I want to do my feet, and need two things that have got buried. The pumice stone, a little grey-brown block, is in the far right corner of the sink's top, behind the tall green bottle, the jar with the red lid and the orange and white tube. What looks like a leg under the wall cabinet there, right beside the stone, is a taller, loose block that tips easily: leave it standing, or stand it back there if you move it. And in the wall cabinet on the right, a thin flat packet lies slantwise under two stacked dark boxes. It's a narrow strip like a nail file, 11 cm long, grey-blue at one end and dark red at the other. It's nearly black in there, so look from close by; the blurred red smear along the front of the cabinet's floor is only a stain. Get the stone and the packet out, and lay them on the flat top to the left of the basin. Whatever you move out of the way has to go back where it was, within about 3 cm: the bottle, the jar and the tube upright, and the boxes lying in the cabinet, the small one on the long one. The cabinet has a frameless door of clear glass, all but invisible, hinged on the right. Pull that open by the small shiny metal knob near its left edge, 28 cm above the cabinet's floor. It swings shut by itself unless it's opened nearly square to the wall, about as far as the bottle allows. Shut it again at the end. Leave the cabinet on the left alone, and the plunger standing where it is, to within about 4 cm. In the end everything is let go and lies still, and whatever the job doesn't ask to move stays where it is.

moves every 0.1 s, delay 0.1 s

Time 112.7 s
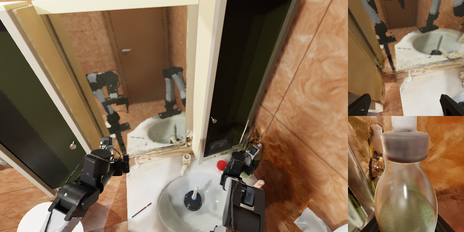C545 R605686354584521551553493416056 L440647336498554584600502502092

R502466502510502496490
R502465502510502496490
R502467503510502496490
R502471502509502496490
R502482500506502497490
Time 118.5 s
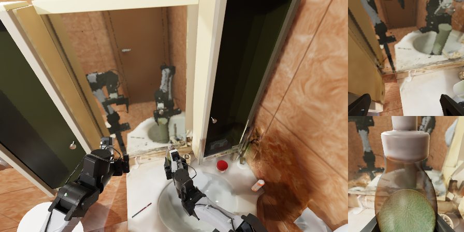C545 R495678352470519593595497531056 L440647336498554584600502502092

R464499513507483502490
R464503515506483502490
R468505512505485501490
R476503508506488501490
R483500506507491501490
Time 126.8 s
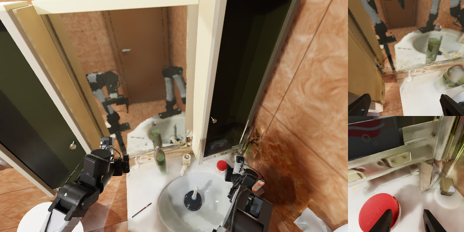C545 R581707355509544590599504488042 L440647336498554584600501502092

R543503520503505495500
R538502517503505495500
R532498514503503495500
R527496512503502495500
R526497511503502496500
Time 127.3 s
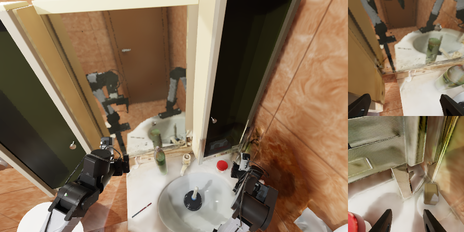C545 R594711360515544588598502483042 L440647336498554584600501502092

R521498510502501497500
R517499509502501497500
R515498508502500497500
R514500506502500498500
R515500506
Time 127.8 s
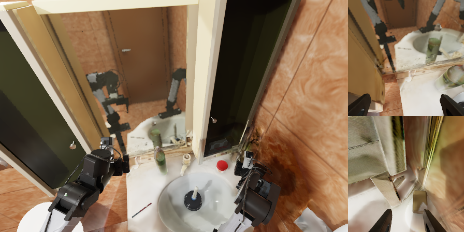C545 R599712363517544588598501481042 L440647336498554584600501502092

R514500506
R511499507
R508498505
R505498504
R504497504
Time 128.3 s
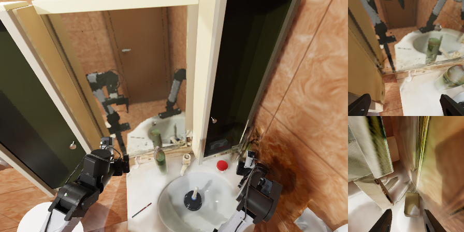C545 R602713364518544588598501480042 L440647336498554584600501502092

R503497504
R503497504
R503497504
R502497504
R501496504
R500496503
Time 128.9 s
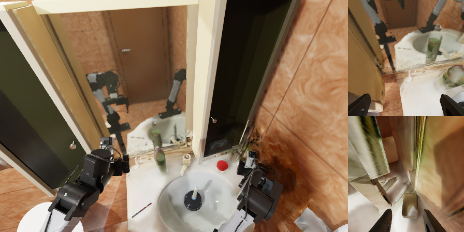C545 R603713364517543588598501480042 L440647336498554584600501502092

R500497502
hold
hold
hold
hold
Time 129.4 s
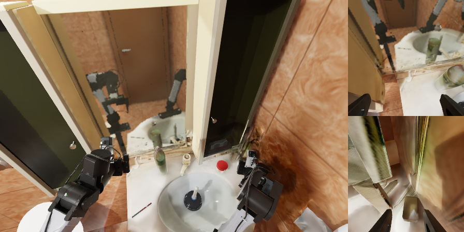C545 R603712365517542589598500481042 L440647336498554584600501502092

R502506502499504500500
R504511504499507500500
R506518506499510500500
R508520507500512500500
R506517507500510500500
R506512505501508499500
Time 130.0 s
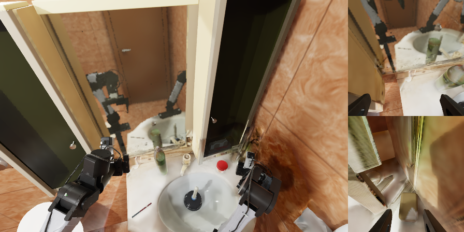C545 R603720366522544587597500476042 L440647336498554584600501502092

R507506504502506499500
R506504504502505499500
R503502503501504500500
R502500502501504500500
R502499502500504500494
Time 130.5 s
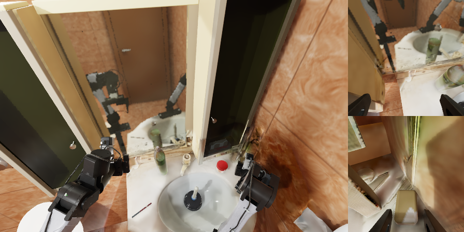C545 R605722367524542587597499474042 L440647336498554584600501502092

R502500502500504501494
R501502501500504501488
R500502501499504501488
R500502501499503501488
R500502500499502501488
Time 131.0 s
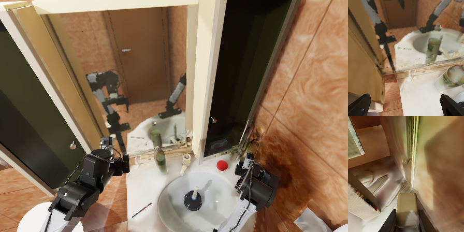C545 R605722368525542587596499472026 L440647336498554584600501502092

R500497499499502501488
R500492499499501501494
R500483498499500501494
R500473498499500501494
R499464499500500500504
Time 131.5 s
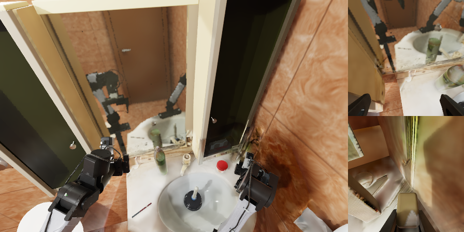C545 R605720367526543586596500471025 L440647336498554584600501502092

R500458499
R500470499
R499483499
R498493498
R498496498
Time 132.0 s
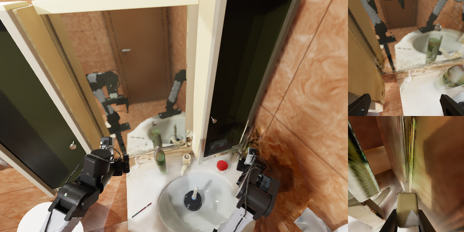C545 R605711368527542587596499471025 L440647336498554584600501502092

R499493498
R499491499
R500491500
R501494500
hold
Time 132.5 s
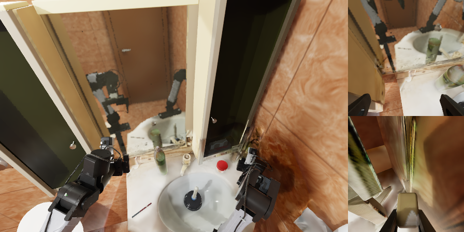C545 R605710367527542587596500471025 L440647336498554584600501502092

hold
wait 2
R495501495500502499500
R489503489500503500500
R479503478500504500500
R470503471500504500500
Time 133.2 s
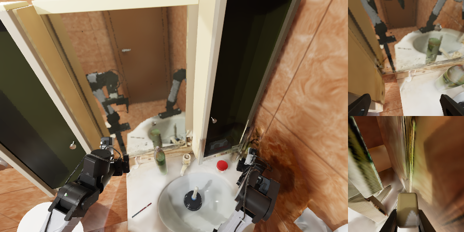C545 R603710364528544585595500469025 L440647336498554584600501502092

R467499468501504499500
R478496479502503499500
R477491483503500499500
R472488484502498499500
R462487480501496499500
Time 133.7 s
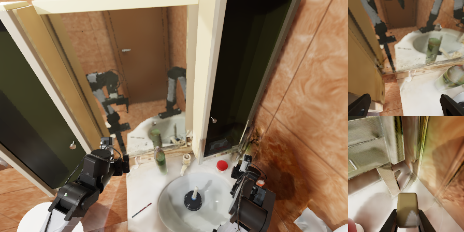C545 R593708355530543585595499468025 L440647336498554584600501502092

R468493484500496501500
R467501484497494502500
R462507483495493504500
R452508481494490504500
R461509485494491504500
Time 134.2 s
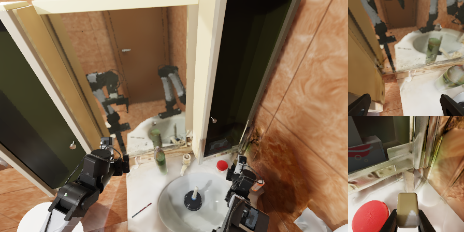C545 R580698350524538589597497475025 L440647336498554584600501502092

R462512486493491504500
R457518485492489504500
R448517484492486504500
R460518485493489504500
R461519486492489503500
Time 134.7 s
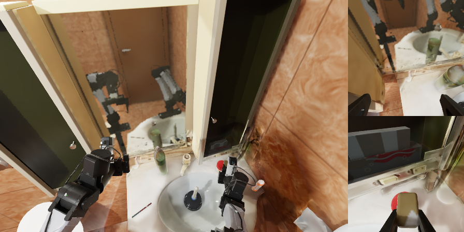C545 R566693347513537592599496487025 L440647336498554584600501502092

R457521485492488503500
R448520484492486503500
R461519486493490502500
R464521486492492502500
R464524486491492503500
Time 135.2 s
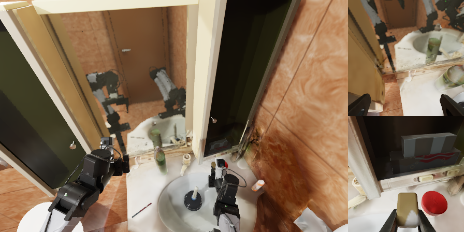C545 R550692344498538592600496504025 L440647336498554584600501502092

R457523485491491503500
R469521487492494502500
R471521487492495502500
R469522487492495501500
R461521486492493501500
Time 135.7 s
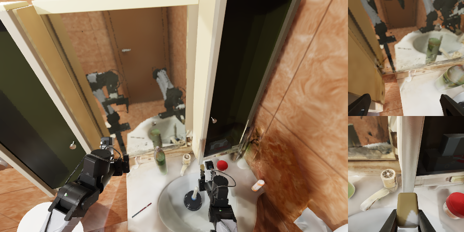C545 R534692340484540590598497519025 L440647336498554584600501502092

R471521488493496501500
R475521490494497500500
R473520491494497500500
R464520490494494500500
R474517493495497500500
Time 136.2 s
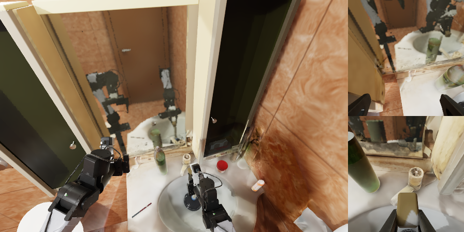C545 R518693336471543586594498533025 L440647336498554584600501502092

R476515496497498500500
R472511498499498500500
R462508498501495501500
R472503501502497502500
R473499505503499503500
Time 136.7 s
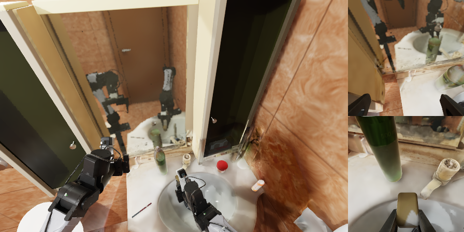C545 R504701331463551578590497544025 L440647336498554584600501502092

R468496506504498503500
R457498504504495503500
R467494505505497504500
R468493507505498505500
R464494508505497505500
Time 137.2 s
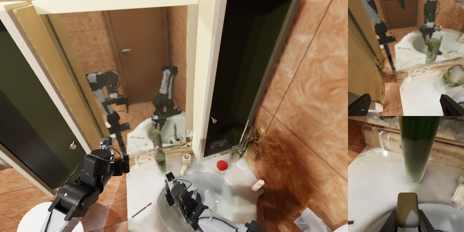C545 R492704329458551575586497551025 L440647336498554584600501502092

R455499506504494504500
R465498505503496505500
R466498505503497505500
R463499504503496505500
R455504503503494504500
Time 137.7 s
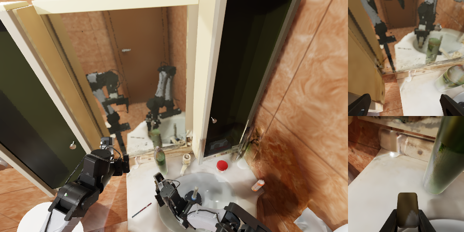C545 R477706329450551570581497559025 L440647336498554584600501502092

R465504502502496504500
R467507503502496504500
R466509503502496504500
R464514502502495503500
R469512500502496503500
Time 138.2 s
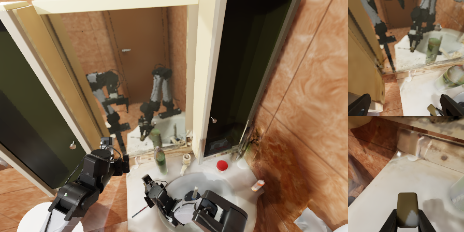C545 R463711328444551566575497566026 L440647336498554584600501502092

R479512501502497504500
R486513502502498504500
R490516501501499503500
R491515500501499503500
R491511500501498503500
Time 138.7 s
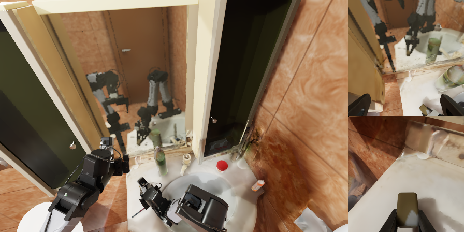C545 R459717328443551565574497567026 L440647336498554584600501502092

R491509500501498503500
R491506499501498503500
R492508498501498503500
R494510498
R494513497
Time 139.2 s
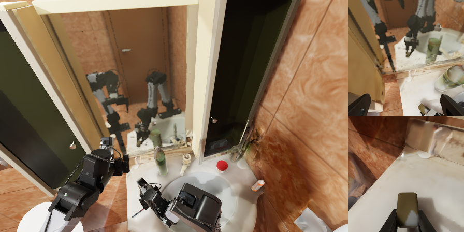C545 R458719329442549565574498567026 L440647336498554584600501502092

R495511497
R495508497
R496506496
R496506496
R496507496
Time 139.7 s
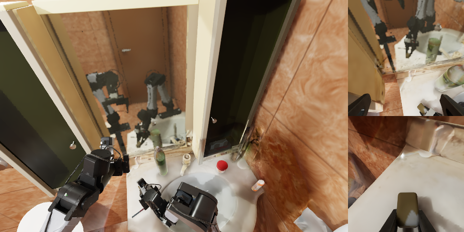C545 R458720329442548565574498567026 L440647336498554584600501502092

R497507495
R498506496
R499503497
R500502498
R500503498
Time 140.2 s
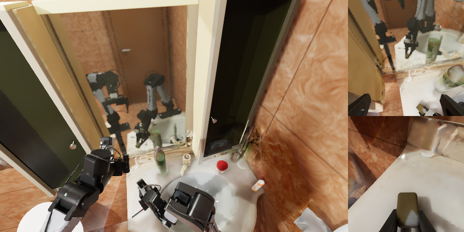C545 R457721329441547565573498568026 L440647336498554584600501502092

R501503498
R502503498
R502503498
R502502498
R502502499
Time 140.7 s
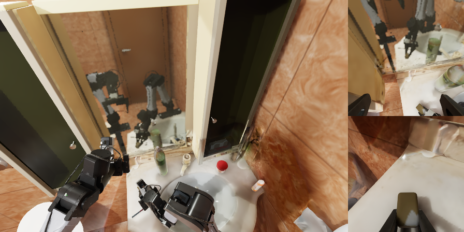C545 R456721328440548565573499568026 L440647336498554584600501502092

R502502499
R502502499
R502502499
R502502499
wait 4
R500500500500501500517
R500500500500501500517
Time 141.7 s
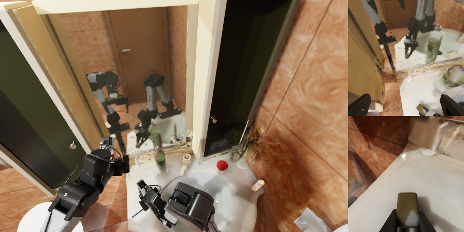C545 R457721328441548564573499568030 L440647336498554584600501502092

R500500500500500500512
hold
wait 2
R502493500
R503485499
R506471497
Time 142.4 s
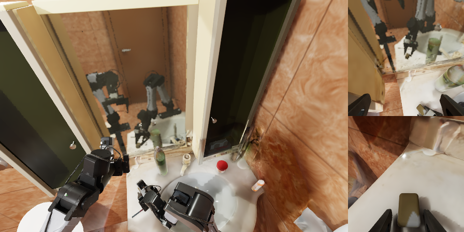C545 R457721327441549564573499569042 L440647336498554584600501502092

R508456495501501500500
R520449500504504502506
R532453504505507502506
R547465511508510502526
R555471519510514502523
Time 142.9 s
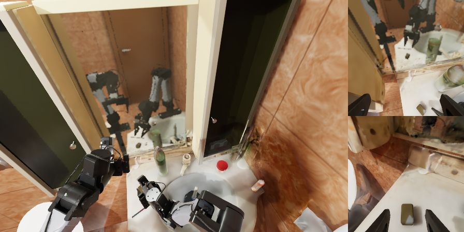C545 R462701327438539568574502567059 L440647336498554584600501502092

R554474524512514503531
R545470524513513504521
R535466523515511506511
R522468517513507505500
R519471515512506505500
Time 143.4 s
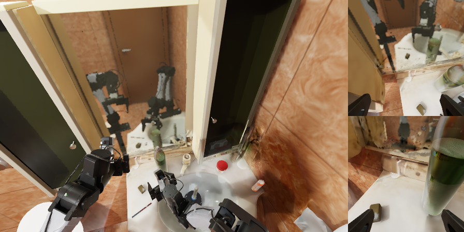C545 R479696335448531580584500555090 L440647336498554584600501502092

R518472514511505505500
R518474513511505505500
R516475511511504504500
R512476509510503504500
R510477507509502503500
